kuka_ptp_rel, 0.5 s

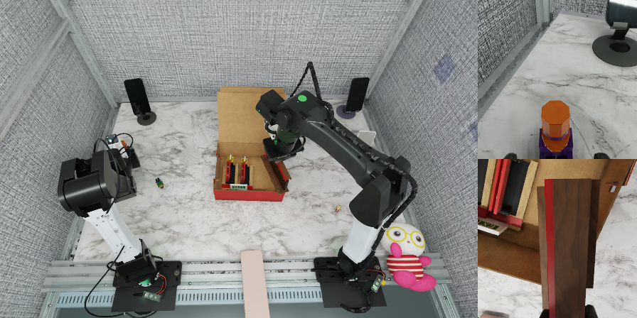R joints 37 103 105 -85 2 21, 285 -99 199, 11 3 -99, 28 -96 0, 18. L joints 20 111 35 56 2 1, 432 456 52, 89 29 -35, 31 -95 0, 48. Camera -144 30 856, 55 -1 -84, -2 -100 0

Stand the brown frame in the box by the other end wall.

R: PTP_REL {A1 -1.15, A2 2.80, A3 0.58, A4 1.02, A5 1.01, A6 6.49}
R: GRIP(0.0)
L: GRIP(48.5)
